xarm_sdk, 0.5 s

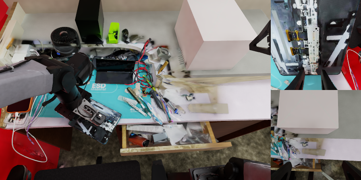R 277 -358 315, 52 -1 -86, -1 -100 0, 92. L 260 154 29, -1 1 -100, -81 58 1, 31. Camera 48 1 556, 48 -9 -87, -10 -99 5
right.set_servo_cartesian([277.4, -358.1, 314.9, 179.7, -31.2, -0.2])
right.set_gripper_position(850)
left.set_servo_cartesian([259.7, 154.4, 28.9, 179.2, 0.3, -125.5])
left.set_gripper_position(286)

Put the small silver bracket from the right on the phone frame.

right.set_servo_cartesian([277.4, -358.1, 315.0, 179.7, -31.2, -0.2])
left.set_servo_cartesian([319.8, 175.4, 50.9, 179.1, 0.6, -112.2])
left.set_gripper_position(287)
